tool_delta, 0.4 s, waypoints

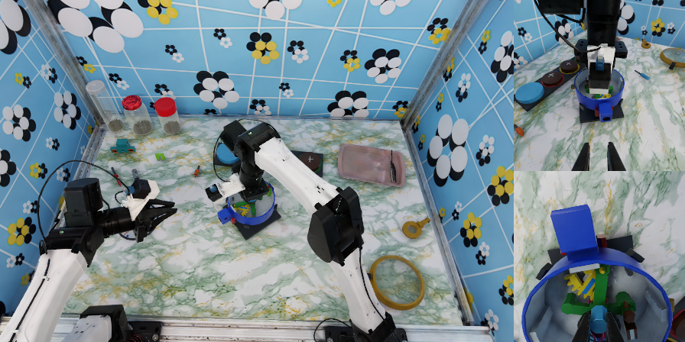R -24 765 436, -13 99 -2, -42 -4 91, 13. L -200 669 347, 84 34 43, 45 -1 -89, 15. Camera 884, 1 83 56, 100 -1 0

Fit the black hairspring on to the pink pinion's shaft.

R500498498502504478487 L500500500500500500499
